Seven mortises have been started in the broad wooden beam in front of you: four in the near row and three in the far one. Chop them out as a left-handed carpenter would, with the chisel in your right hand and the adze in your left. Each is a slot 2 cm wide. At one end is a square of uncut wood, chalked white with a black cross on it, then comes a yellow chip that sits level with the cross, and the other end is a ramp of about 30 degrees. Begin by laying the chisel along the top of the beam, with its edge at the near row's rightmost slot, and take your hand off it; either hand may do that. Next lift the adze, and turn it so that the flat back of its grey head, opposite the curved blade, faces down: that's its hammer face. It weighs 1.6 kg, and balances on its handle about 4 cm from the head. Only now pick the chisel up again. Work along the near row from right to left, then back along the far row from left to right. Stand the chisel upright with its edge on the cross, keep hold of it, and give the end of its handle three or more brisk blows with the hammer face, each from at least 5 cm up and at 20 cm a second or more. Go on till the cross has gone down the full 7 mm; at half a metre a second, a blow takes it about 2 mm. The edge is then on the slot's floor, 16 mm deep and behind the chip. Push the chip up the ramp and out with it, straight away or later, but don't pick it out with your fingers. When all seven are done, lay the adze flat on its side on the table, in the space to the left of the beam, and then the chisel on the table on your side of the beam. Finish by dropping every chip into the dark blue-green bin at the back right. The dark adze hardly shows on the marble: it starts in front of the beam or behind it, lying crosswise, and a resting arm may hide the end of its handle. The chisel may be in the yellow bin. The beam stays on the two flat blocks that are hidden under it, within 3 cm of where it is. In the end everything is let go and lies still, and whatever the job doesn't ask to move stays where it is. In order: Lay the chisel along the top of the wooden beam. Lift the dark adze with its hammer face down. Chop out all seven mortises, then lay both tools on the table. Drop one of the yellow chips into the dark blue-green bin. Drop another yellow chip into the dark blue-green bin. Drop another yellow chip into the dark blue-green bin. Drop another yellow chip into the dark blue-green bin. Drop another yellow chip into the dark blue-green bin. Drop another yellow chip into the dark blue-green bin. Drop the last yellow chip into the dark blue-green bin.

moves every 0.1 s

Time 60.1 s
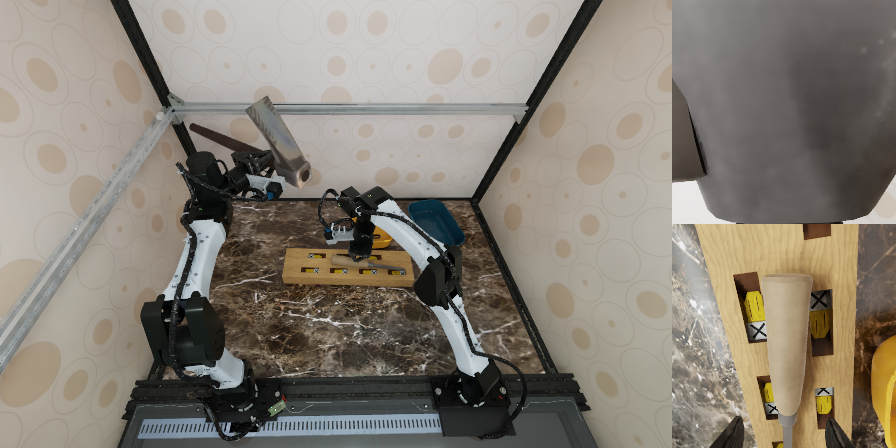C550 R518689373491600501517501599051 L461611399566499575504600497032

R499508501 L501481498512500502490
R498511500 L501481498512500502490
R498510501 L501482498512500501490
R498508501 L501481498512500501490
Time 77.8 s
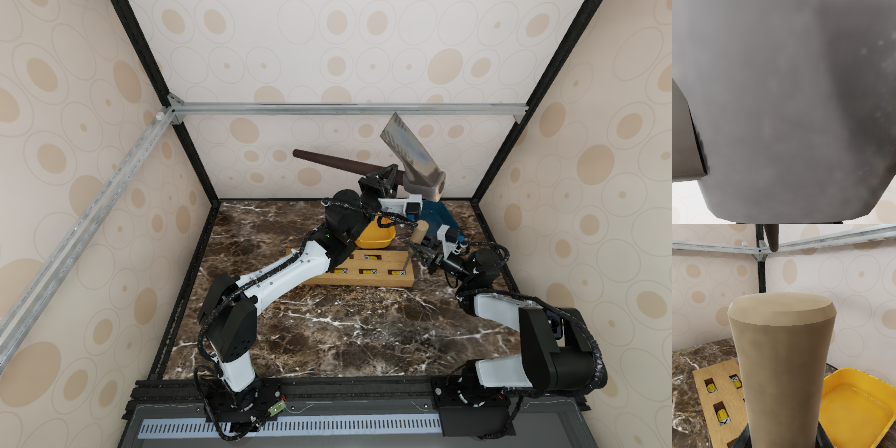C550 R556661368421493561561501579031 L538608381562476575529595507032

R500512504496500500490 L485455486516500485490
R500512504496500500490 L485455485516500485490
R500511503496500500490 L486455485516500485490
R499511503496500500490 L486455485516500485490
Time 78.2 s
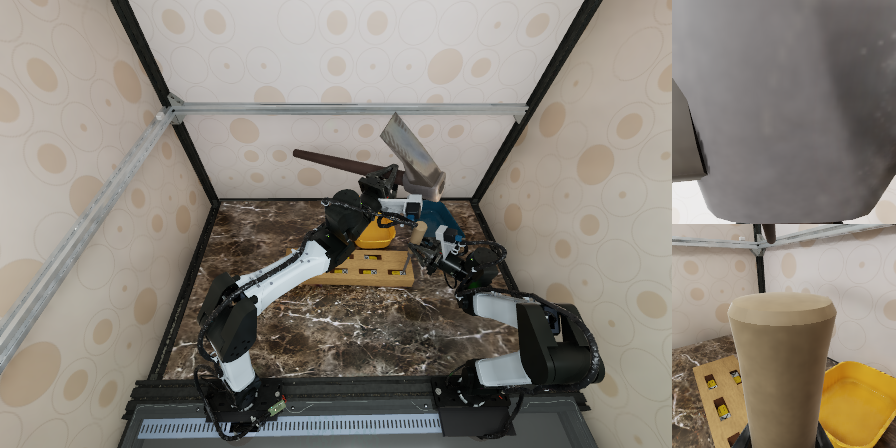C550 R556663369421495561561503579031 L538608380562476575529595507032

R499511503496500500490 L485455486515500485490
R499510503497500500490 L485455486515500485490
R500512503496500500490 L485455486515500485490
R500513503496500500490 L486456485515500485490
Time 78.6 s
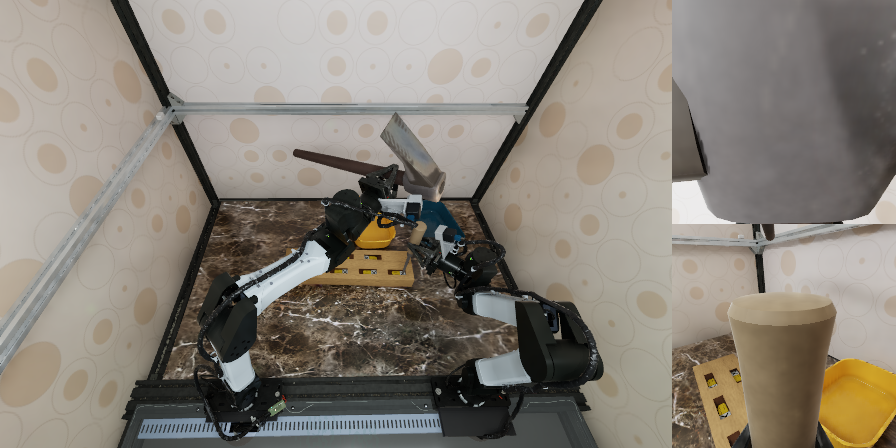C550 R556664369421496561561504579031 L538608380562476575529595507032

R500513503496500500490 L485456486515500485490
R500516503495501500490 L485456486515499485490
R500500500500500500490 L485456486515499485490
L485456486515500484490
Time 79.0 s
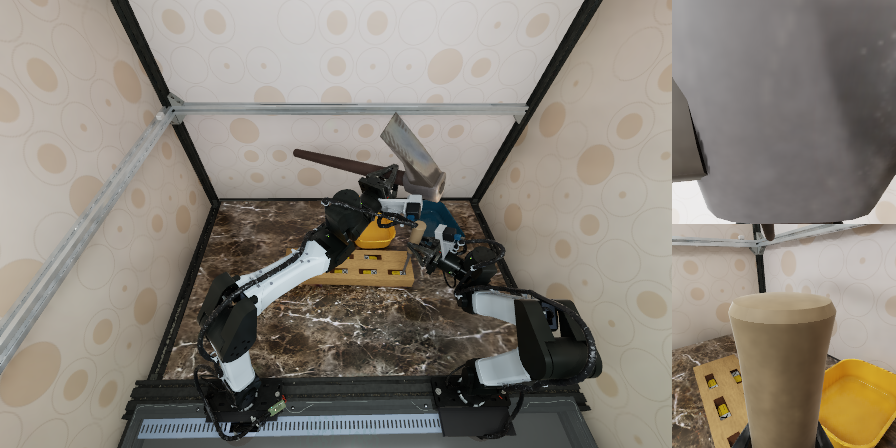C550 R556664370421496561561505579031 L538608380562476575529595507032

L485456487515499484490
L485456486515499485490
L499496498510498496490
L518574514500497518490
L524616519495498530490
L522607518494498526490
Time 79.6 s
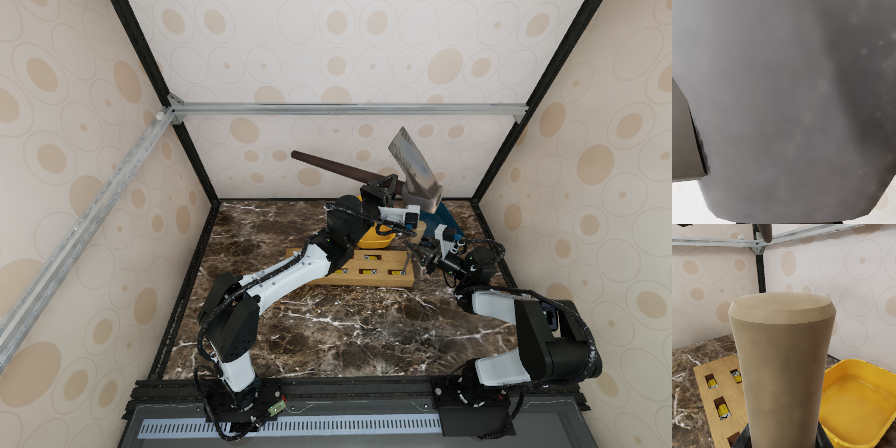C550 R556664370421496561561505579031 L539621381563487576514599505032

L519581515495500517490
L514544511500501506490
L509508506506501496490
L507493504510500493490
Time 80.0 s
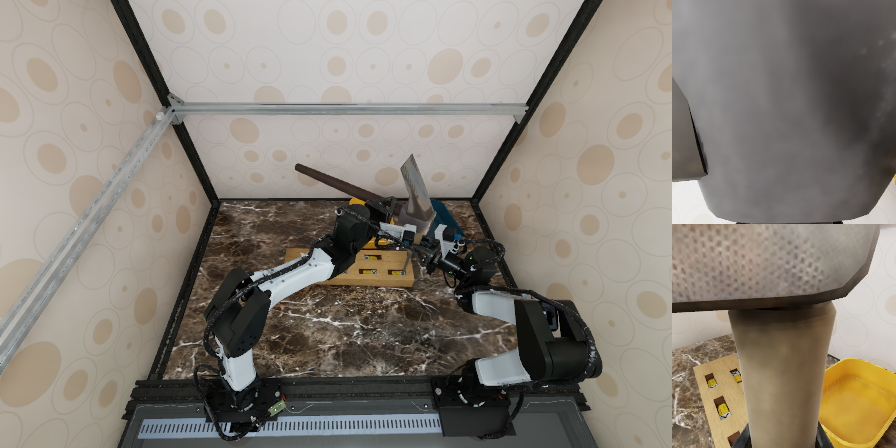C550 R556664370421496561561505579031 L541638383564506576498600494032

L507493504510500493490
L507493504510500493490
L506493504509500493490
L505493504508500493490
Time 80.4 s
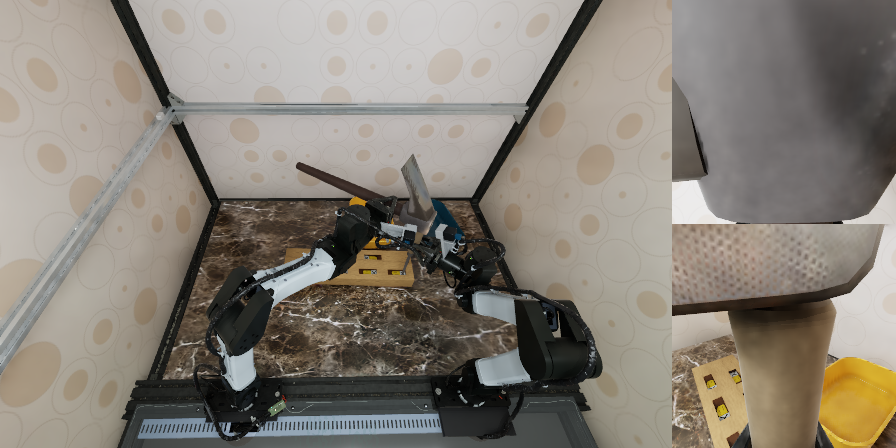C550 R556664370421496562562506579031 L542638384564503576499600497032

L504492502507500494490
L502492501507500495490
L501492501506500495490
R498500499 L500491500506500496490
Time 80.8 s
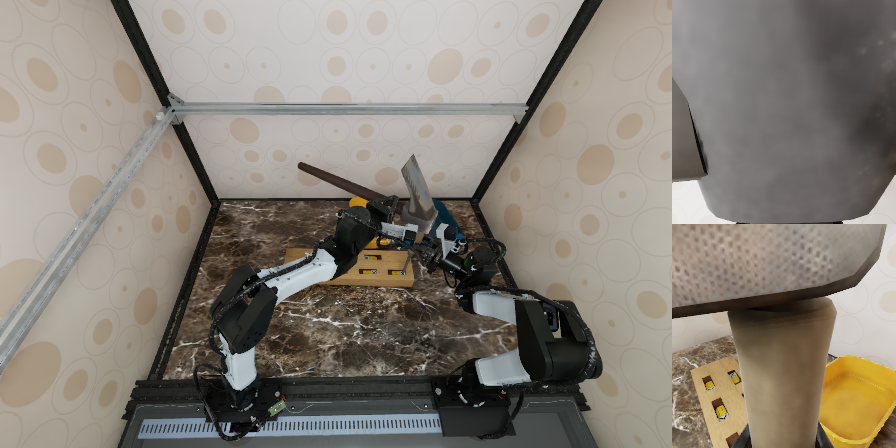C550 R557664370422496563562508578031 L543638384565500576501600499032

R498500499 L500491500505499496490
R498500499 L499491500505499497490
R498500499 L499491500504499497490
R498500499 L499491500504500497490
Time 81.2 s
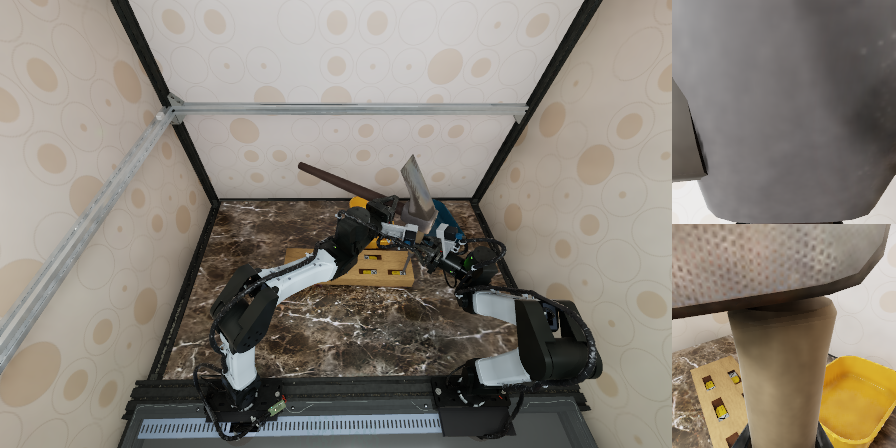C550 R557664370422496563562508578031 L543638384565499576502600500032

R498500499 L499491500504500497490
R498500499 L499491500504500497490
L499491500504499497490
L499491500504499497490
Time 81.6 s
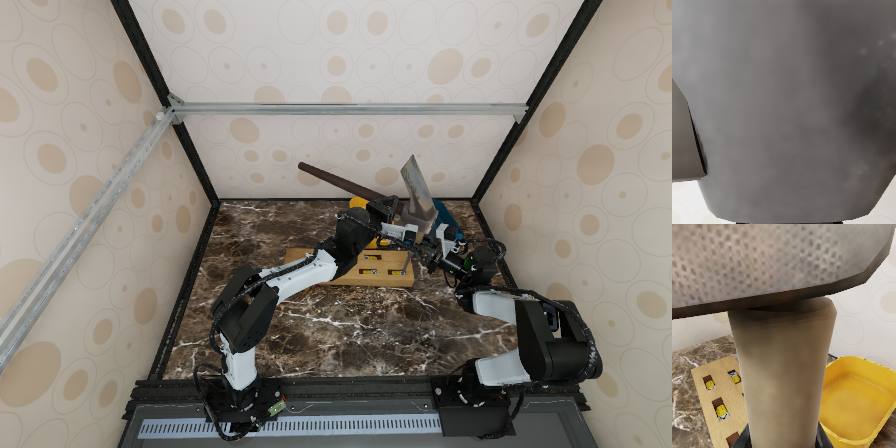C550 R557664370422496562562507578031 L543638384565498576502600501032

L500491500503500497490
L500491500503500497490
L500491500503500497490
L493443494509501484490
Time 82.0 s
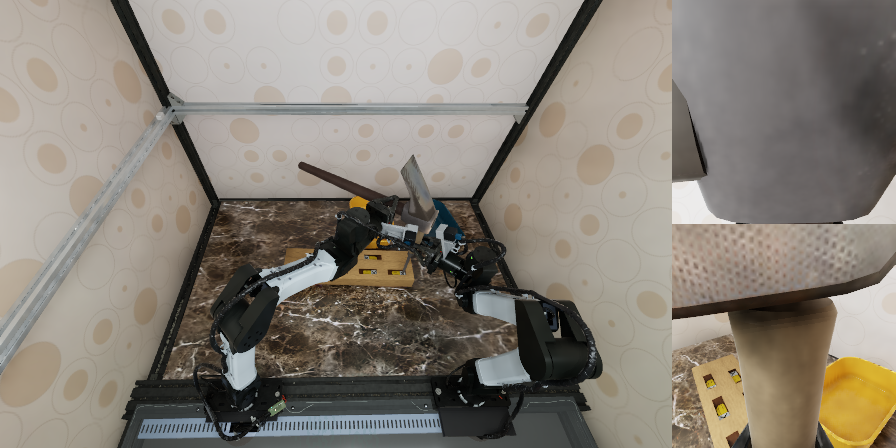C550 R556664370421496562561506579031 L543638384565498576502600501032

L473356474520504460490
L474358475520504460490
R502500502498501502490 L474361475520503461490
R505500503494502505490 L473364475520503462490
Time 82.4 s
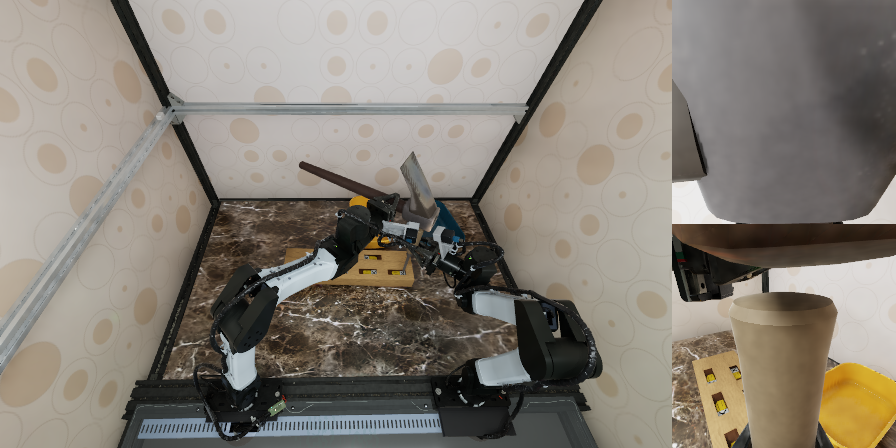C550 R555664369419496559559498581031 L543636384565497576505600500032

R505500504494503505490 L473369475520503463490
R505500504494503505490 L472372475520503464490
R504501503494502504490 L472372476520502465490
R504501503495502503490 L472374476521502466490
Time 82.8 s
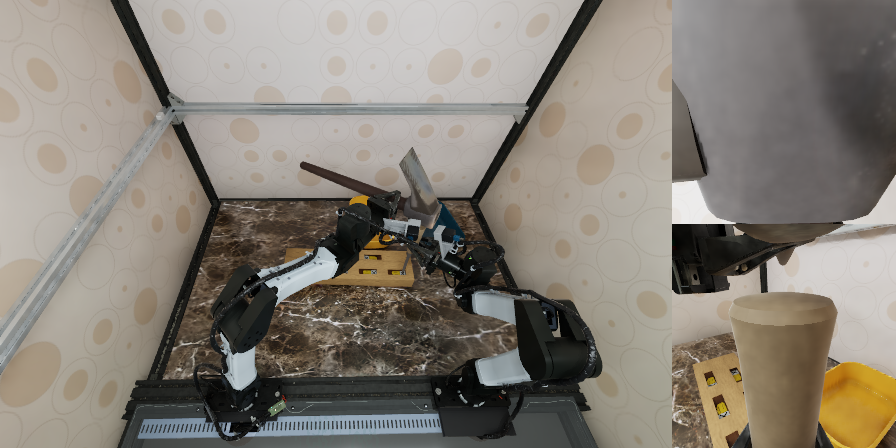C550 R555664369420496560560501580031 L544634384565496576508600499032

R502501502496501502490 L472380475521502467490
R502501501497501502490 L472391475521501470490
R501501501 L457360461526503461490
L461375464525502465490
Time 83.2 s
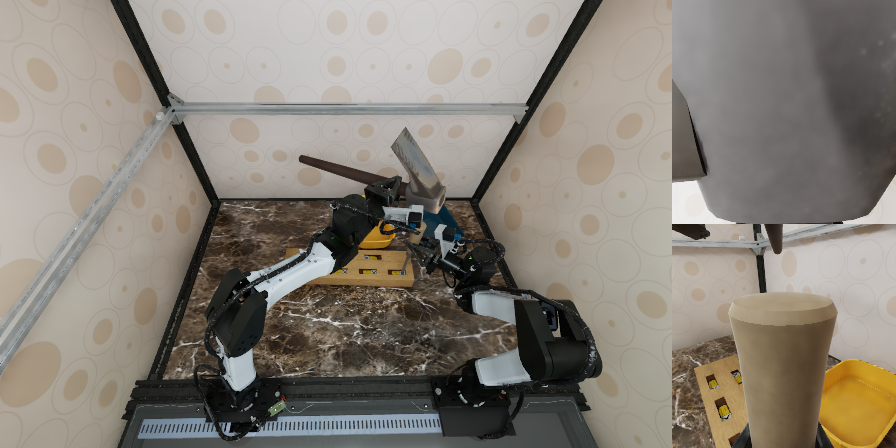C550 R555664370421496561560505580031 L542619383565485575521598502032

L466395469524502470490
L473423476521500476490
L482452484517500483490
L491475491513500488490
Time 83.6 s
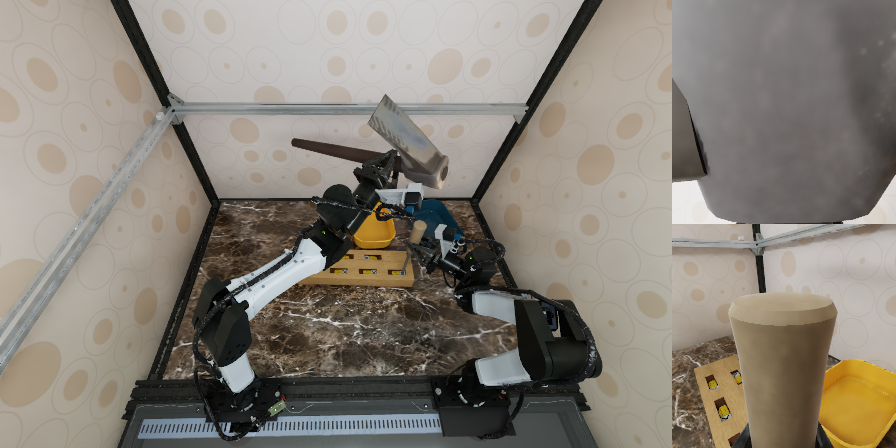C550 R556664370421496561561505579031 L534593376560462571541590514032

L496490496510500492490
L498493497509500493490
L498493497509500493490
L498493497509500493490
L498492496509500493490
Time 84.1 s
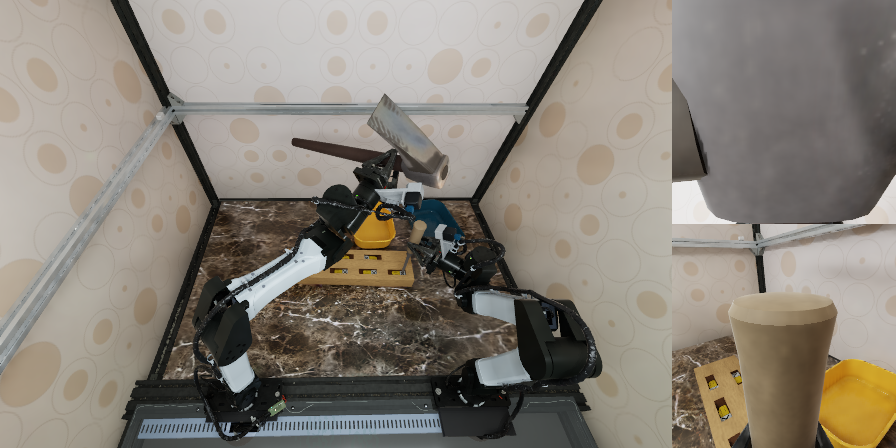C550 R556664370421496561561505579031 L535594376560463571541590514032

L497490495509500493490
L494484493510500492490
L490474490511500490490
L487464486512500488490
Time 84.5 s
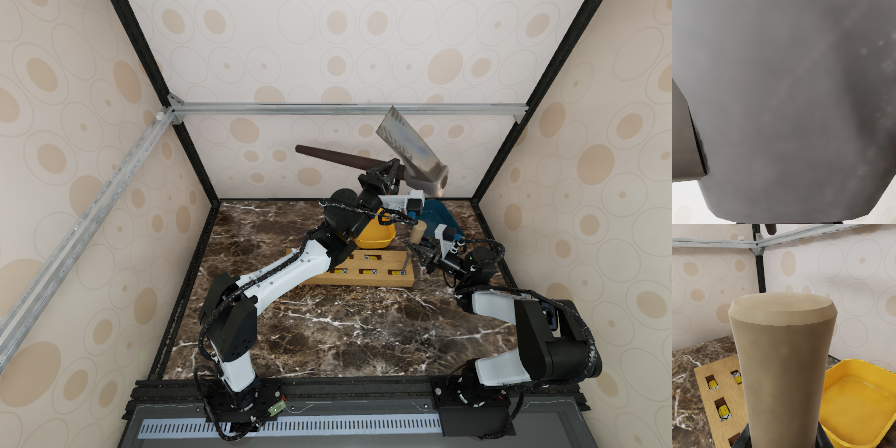C550 R556664370421496561561505579031 L538603379561469573535593510032

L484457483514500486490
L483454483514500485490
L483455484514500485490
L497498498508498498490
L517582517497496522490
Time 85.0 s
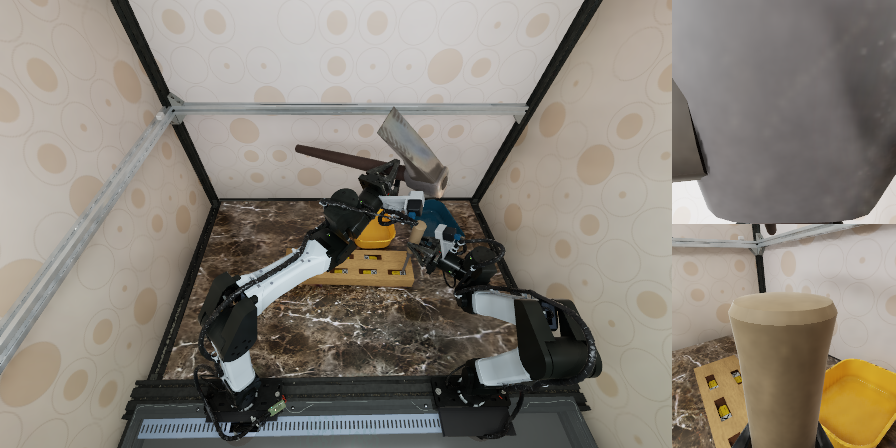C550 R556664370421496561561506579031 L538604379562470573533594510032

L523626523492496534490
L521613520492497529490
L516579515494498519490
L506528507501499505490
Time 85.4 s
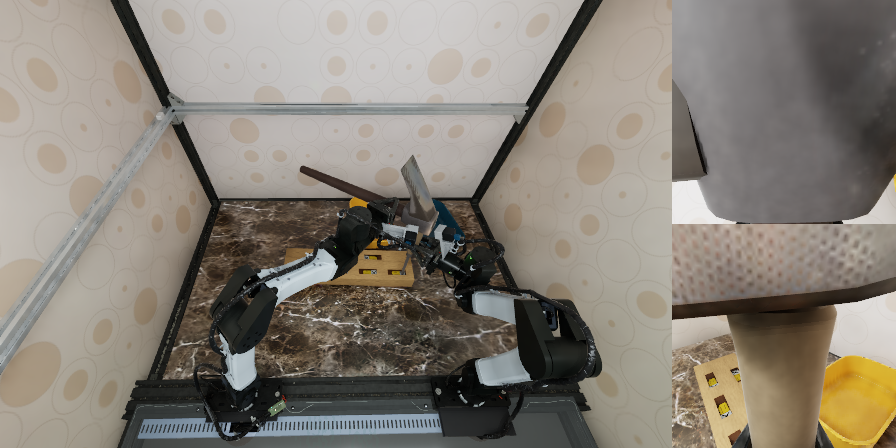C550 R556665370421497561561506579032 L543640384566503575502600495032

R500497499 L498481500510499495490
R499497499 L498480500511498497490
R499497499 L498481500510498496490
R499497499 L498481500510498496490
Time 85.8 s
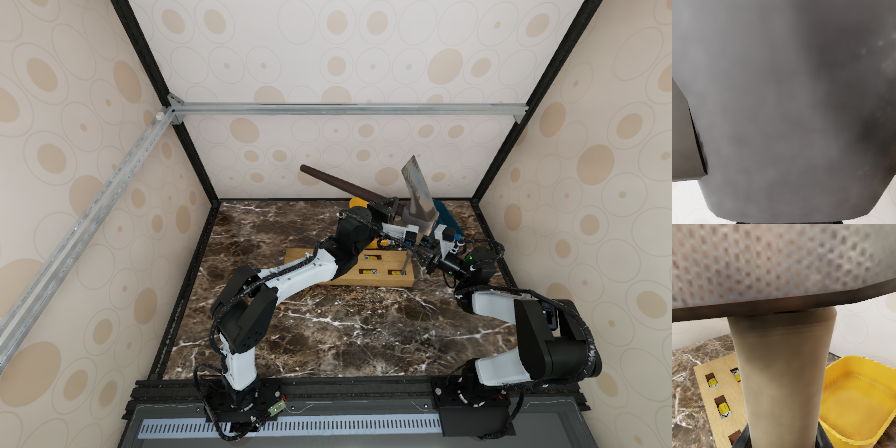C550 R556665370421497561561507579032 L543639384566502575501600496032

R500497499 L497482501509498495490
R500497499 L497483501508498495490
R499497499 L497483501507499494490
R499497499 L497484501506499494490
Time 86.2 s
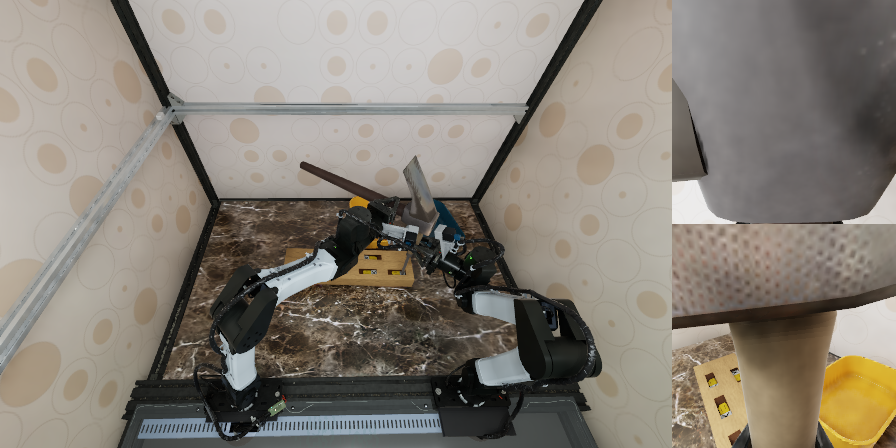C550 R556665370421497561561507579032 L544639384566501575500600499032

R500497499 L498484500506499493490
R500497500 L498484500506499493490
R500497499 L498484500506499493490
R500497499 L498484500506499493490
R500497499 L498484500506499493490
R500497499 L498483500506499493490
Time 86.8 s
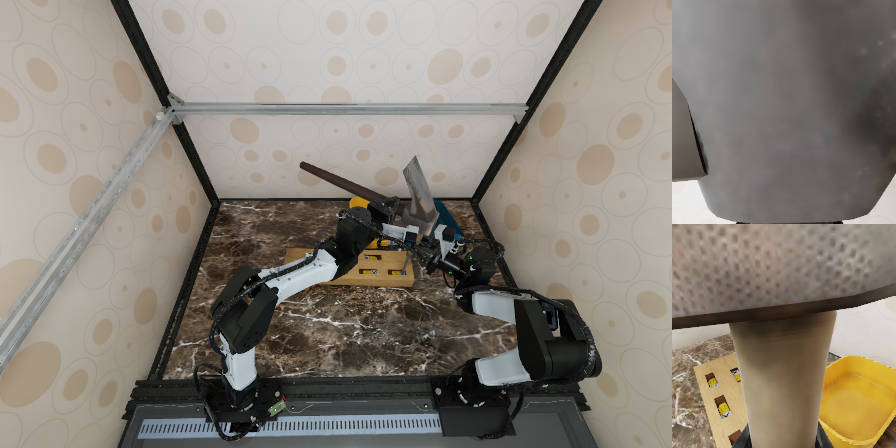C550 R556665370421497561561507579032 L544639384566501575500600499032

R499498499 L498484500505499494490
R500498500 L498483500505500494490
R499497499 L498484500505500494490
R500498500 L499483500505500494490
R500498500 L498483500505500494490
R500498500 L499483500505500494490
R500498500 L499483500505500494490
R500498500 L499483500505500494490
R500498500 L499483500505500494490
R500500500 L499483500505500494490
R500501501 L499483500505500494490
L499483500505500494490
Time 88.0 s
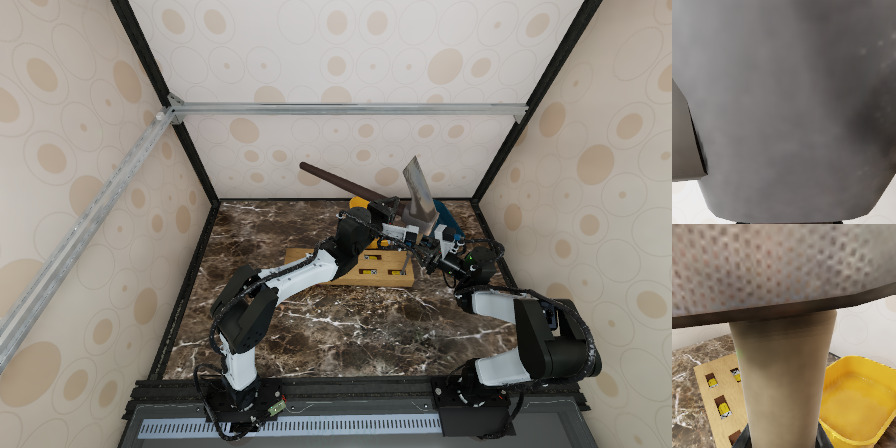C550 R556665370421497561561507579031 L543639384566500575500600499032

L499483500505500494490
L499483499506500494490
L499483499506500494490
L499483499506500494490
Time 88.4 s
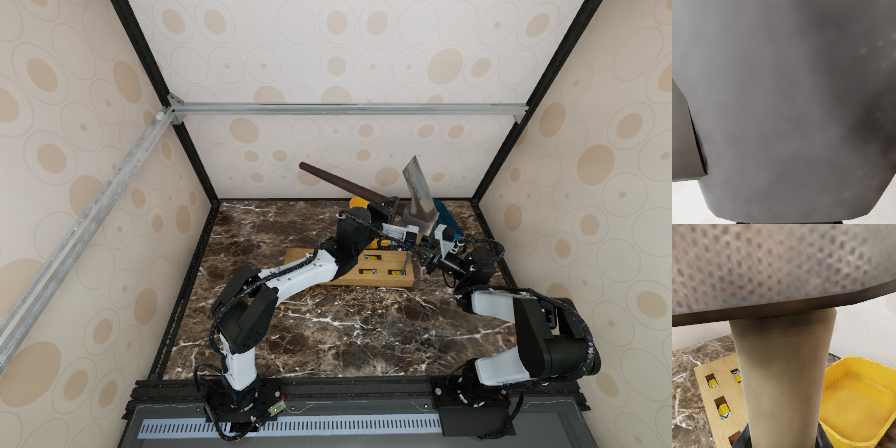C550 R556665370421496561561507579031 L543639384565500576500600499032

L499483499506500494490
L499483499506500494490
L499483499506500494490
L492432492512501480490
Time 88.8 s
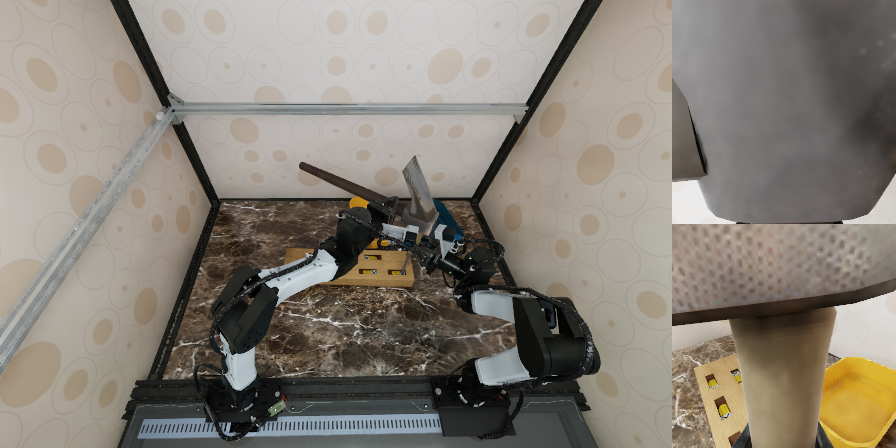C550 R556665370421496561561507579031 L543639384565500576500600499032

L470341470524504454490
L470343471524504455490
R500503500 L470347471524504457490
R501507501495501500490 L471355470526503461490
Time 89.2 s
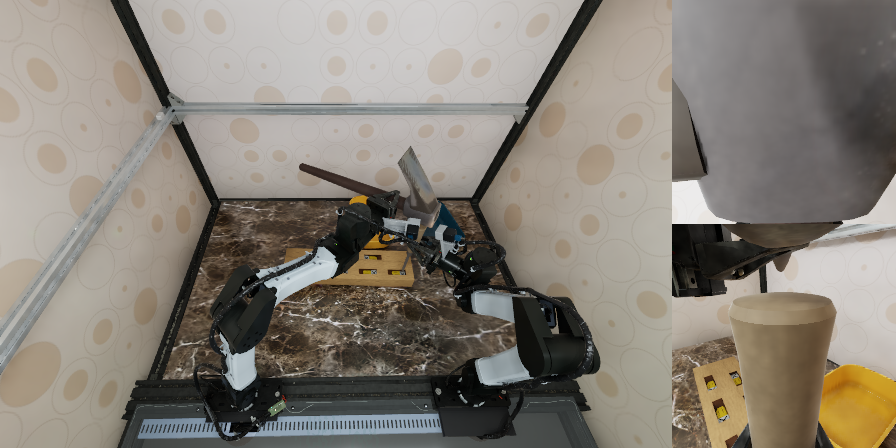C550 R555663370420494560560502580031 L543634384565497576508600497032

R501507502494501500490 L472367469525503465490
R501507502494501500490 L472372468525503467490
R501507502494501500490 L473372467526504467490
R501506501495501500490 L473375468526503468490
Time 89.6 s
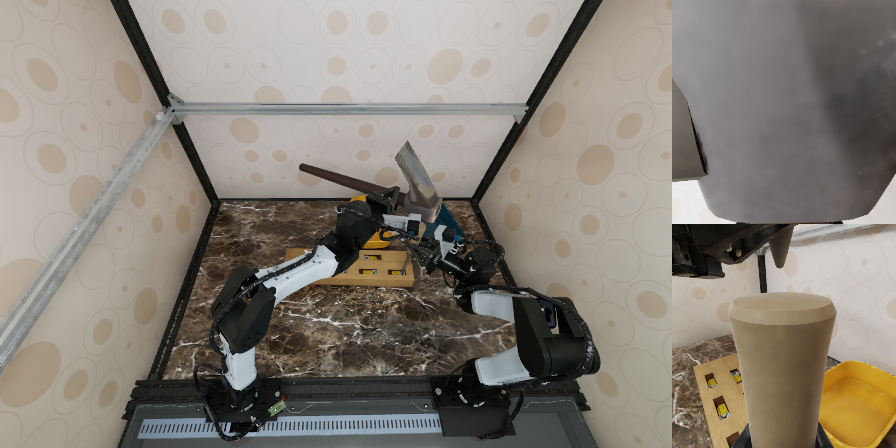C550 R556664370420495560560503580031 L543630385564494577513599497032

R501503501497501500490 L473381468526502471490
L473392469525502473490
L458361456530504463490
L463382462527503466490
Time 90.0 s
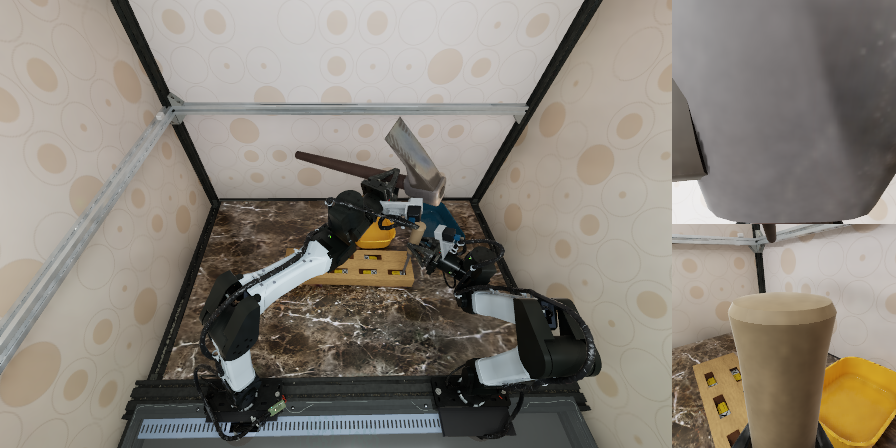C550 R556665370421497561561505579031 L538608380562477575529596506032

L471408469523503471490
L480440477520502478490
L490471487514501486490
L500495497509501492490
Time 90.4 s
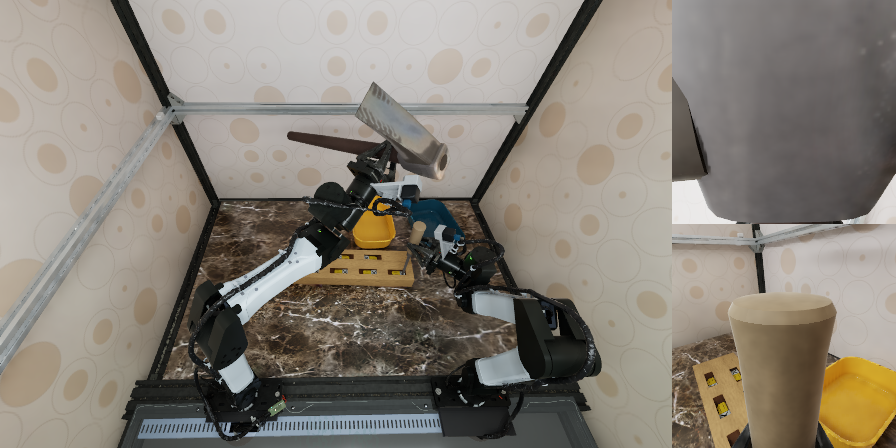C550 R556665370421497561561505579031 L531585373556454569548586519032

L507509503506500496490
L508513505505500498490
L508512504505500498490
L506510504505500497490
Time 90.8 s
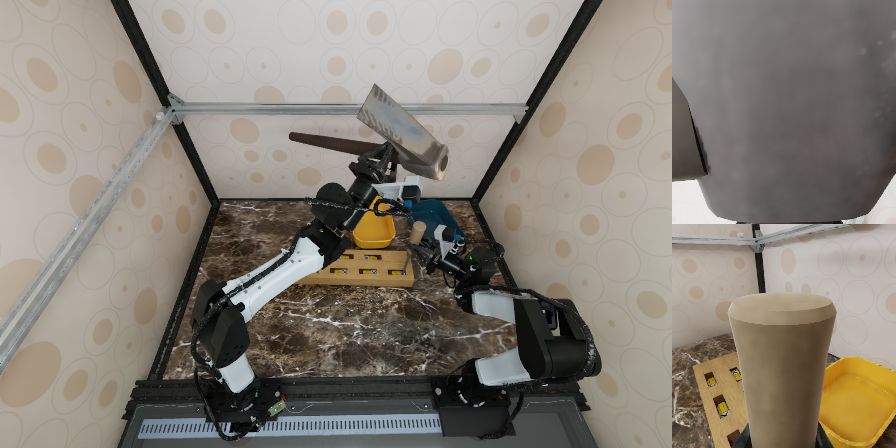C550 R556665370421497561561505579031 L532586374557455569547586518032

L502503500506500496490
L495492495507500494490
L489476488510500491490
L483461483512500488490
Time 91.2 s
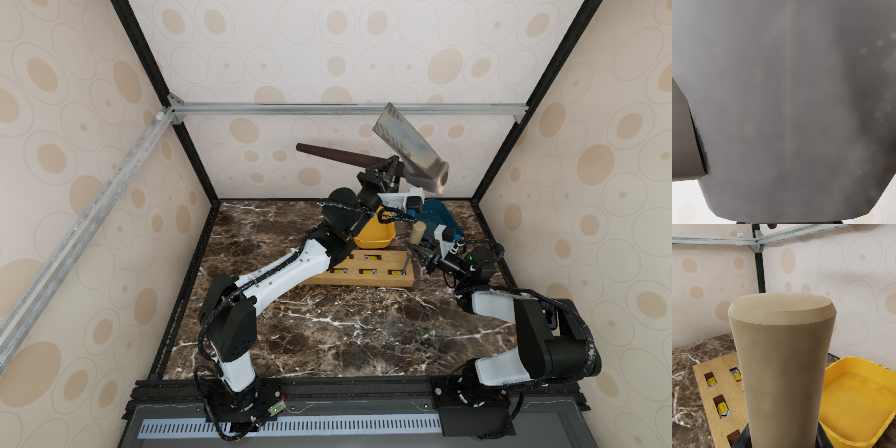C550 R556665370421497561561505579031 L537600378561466572539592511032

L480452481514500486490
L479451481514500485490
L480451481514500485490
L497499498508497499490
L520591520496494525490
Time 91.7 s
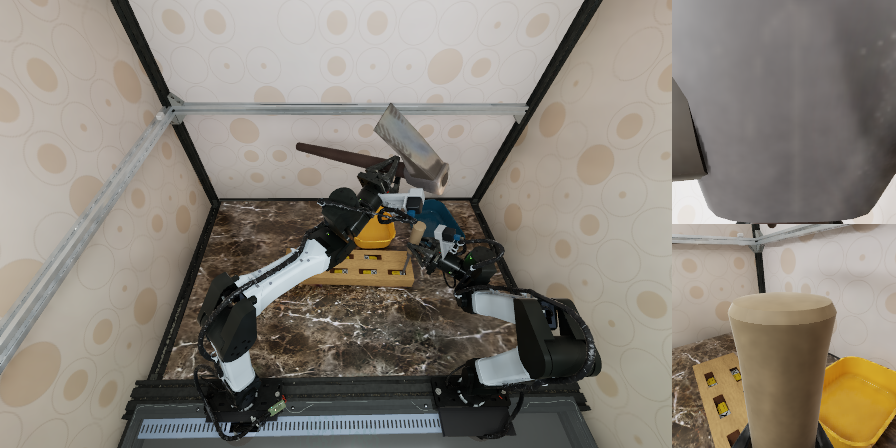C550 R556665370421497561561505579031 L537601379561467572536592512032

L526641527489494539490
L524631525489495534490
L518597520491497523490
L509547510498499509490
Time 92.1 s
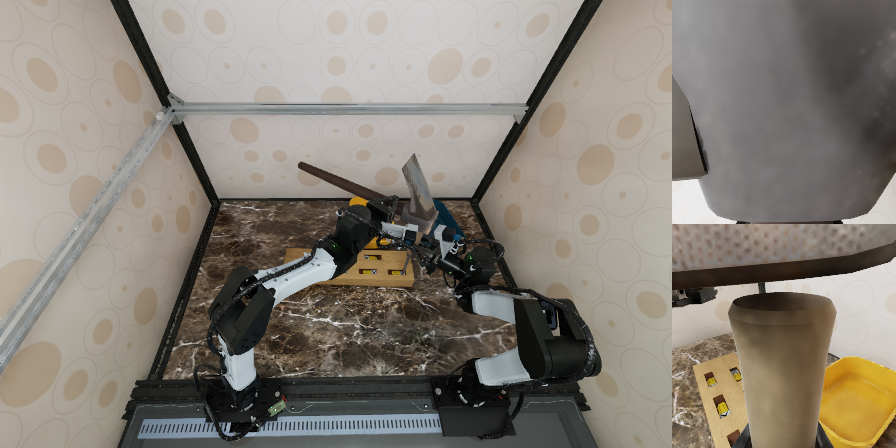C550 R556665370421497561561505579031 L543639384565503576500600495032

L501493502507499495490
R499498500 L499481501511499495490
R499497500 L499482501511499495490
R499498500 L498482501510499495490
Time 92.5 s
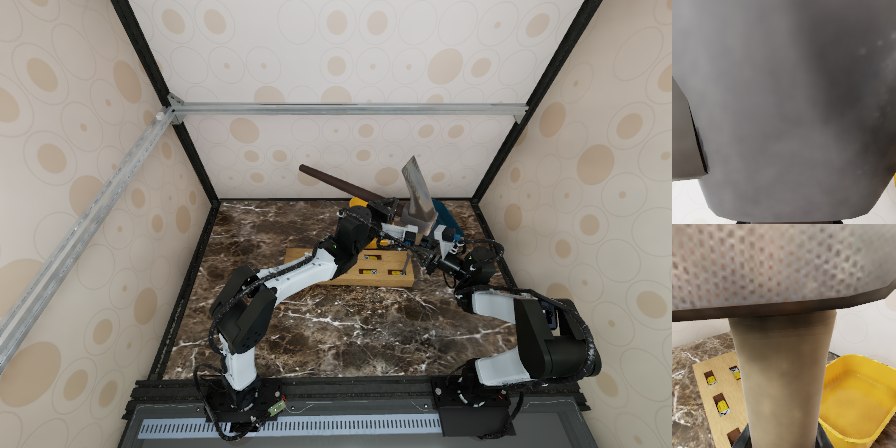C550 R556666370421498561561506579031 L543640384565504575499600496032

R499498500 L499482501509499494490
R499498500 L499483501508499493490
R500498500 L499484501508499493490
R500498500 L498483501508499493490
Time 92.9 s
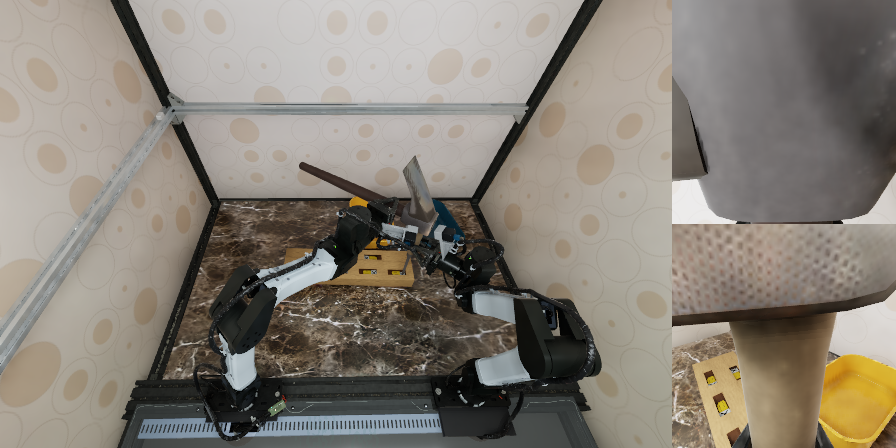C550 R556666370421498561561506579031 L543639384566503575499600497032

R500498500 L499484501507499493490
R500498500 L499484501507499493490
R500498500 L499484500507499492490
L499484500507499493490
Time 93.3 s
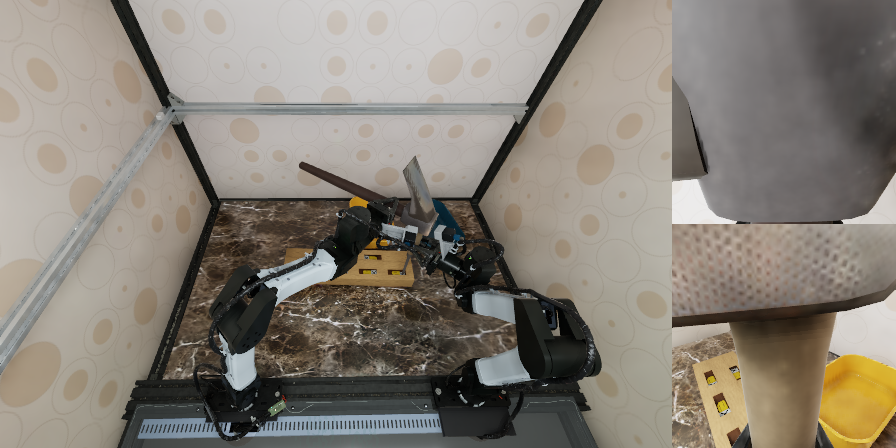C550 R556666370421498561561506579031 L543639384566502575499600498032

R500498500 L499483501506499493490
L499483501506499493490
L499483501506499493490
L499483501506499493490
R500498500 L499483501506499493490
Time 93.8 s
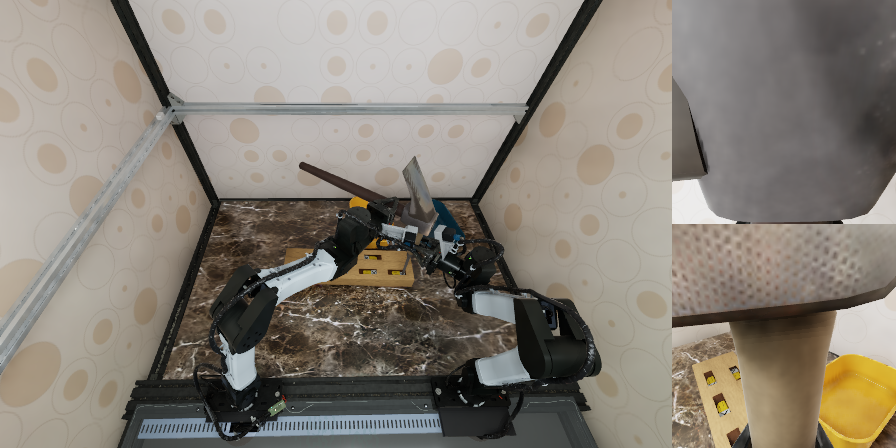C550 R556666370421498561561506579031 L543639384566501575500600499032

L498483501506499493490
L498483500506499494490
R499498499 L498483500505500494490
R499498499 L498483499505500494490
R499498499 L499483499505500494490
L499483499505500494490
L493435493511501481490
L473350474522503457490
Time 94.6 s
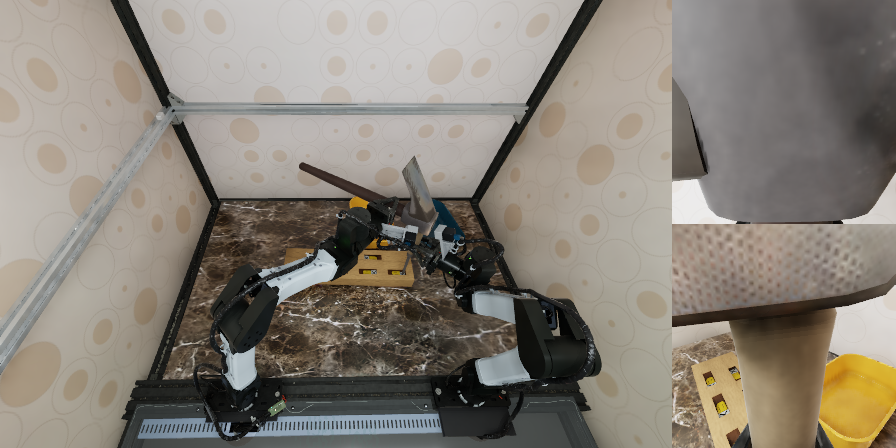C550 R556666370421497562562506579031 L543639384565501576501600498032

L473352474522503458490
L473355474523503459490
L474360473524504462490
R500503501 L475366472525504465490
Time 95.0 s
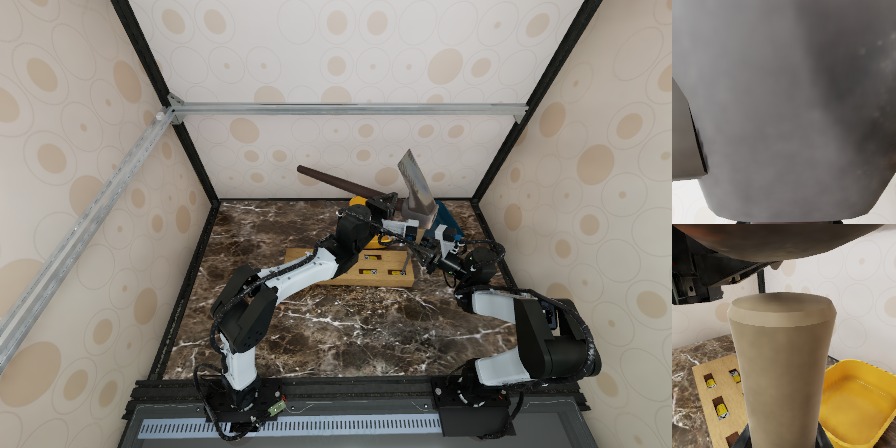C550 R556664370421496561561504579031 L542636385563499578507600496032

R500504501 L476368471525505466490
R501504501 L477368471525505466490
R501504501 L476370471525504467490
R500504501 L476378471525504470490
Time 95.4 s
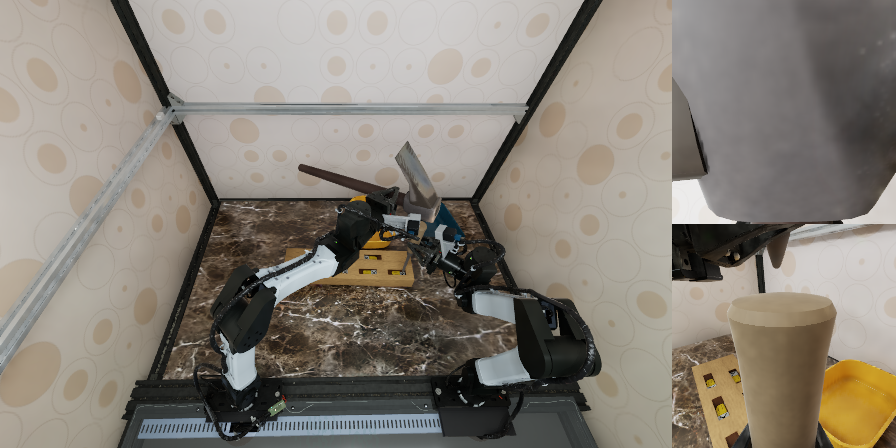C550 R556664370421496561561504579031 L543629385563493577514599497032

R500504501 L476390471525503473490
R500504501 L462363460529504464490
R501503501 L467383465526503467490
R500503501 L472407472523502472490
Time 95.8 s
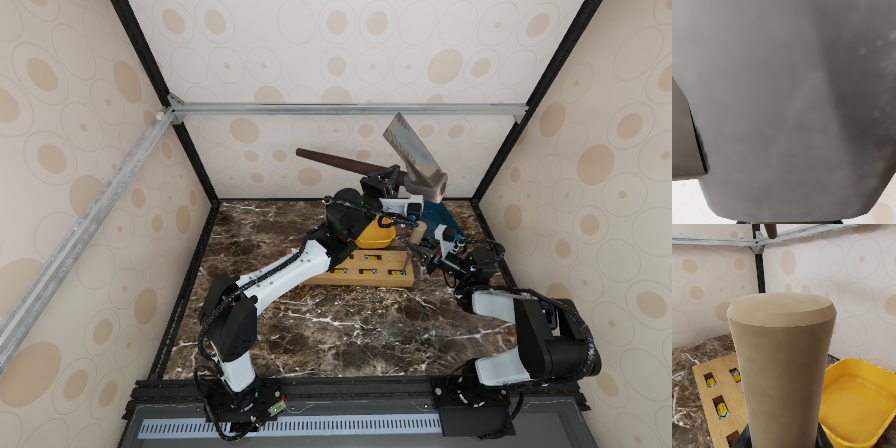C550 R556665370421496561561505579031 L538604379563474573531595507032

L479437479520500478490
L488465488515500485490
L495486496511499490490
L500498501508499493490
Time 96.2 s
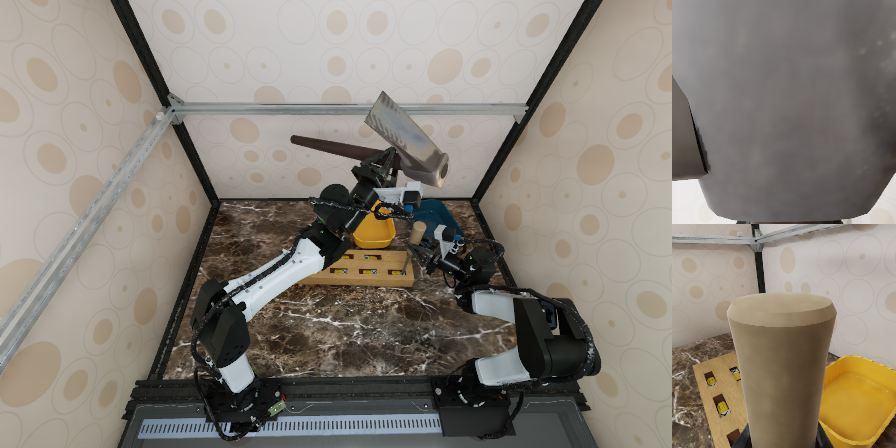C550 R556665370421497561561505579031 L534591375559460570542590515032

L501500501507499494490
L500499501507499494490
L500498501507499494490
L498495499508499493490
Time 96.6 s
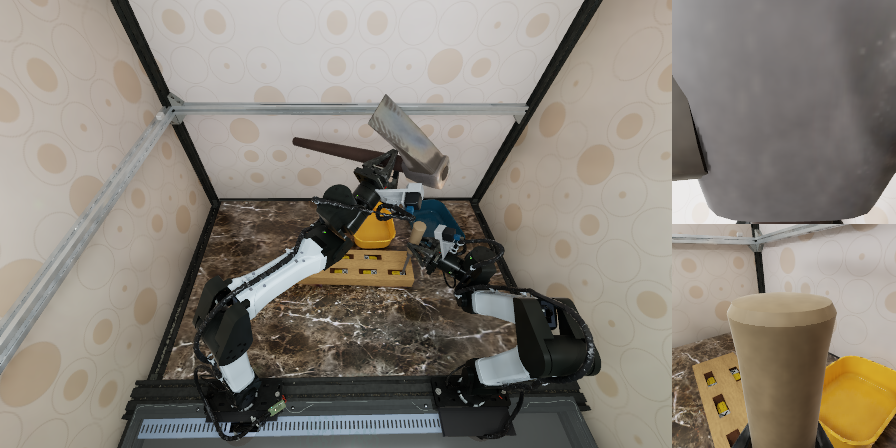C550 R556665370421497561561505579031 L535595377560463571540591513032

L495488495509499492490
L490479491510499491490
L486468487512499489490
L483459485513500487490
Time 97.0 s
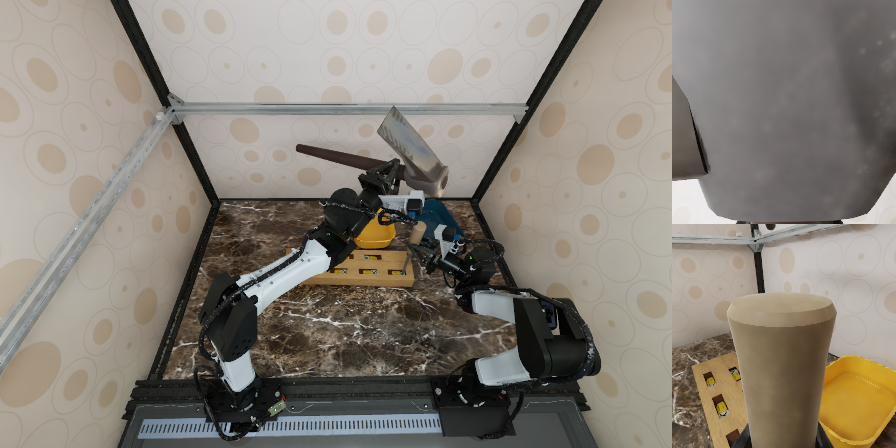C550 R556665370421497561561505579031 L538603379562469572535593510032

L482456484514500485490
L482456484514500485490
L498500498508498498490
L517586518497495523490
L523632523491495535490
L520616521491496530490
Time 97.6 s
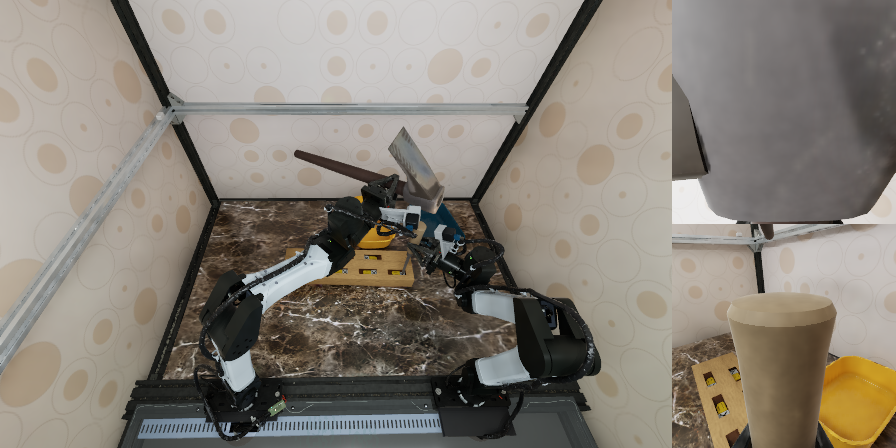C550 R556665370421497561561505579031 L540623382565486575515599505032

L515578515494498519490
L506525507501499505490
R500497499 L499481500511499496490
R500497499 L499481501511499497490
